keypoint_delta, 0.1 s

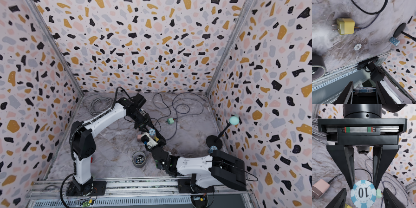R -4 699 374, -27 9 96, 78 -56 27, 59. L -14 702 402, 62 75 -22, 78 -56 28, 37. Camera 887, 2 76 65, 100 -3 0

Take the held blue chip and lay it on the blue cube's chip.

R517500496501509499512511502 L479494513492508497498501500
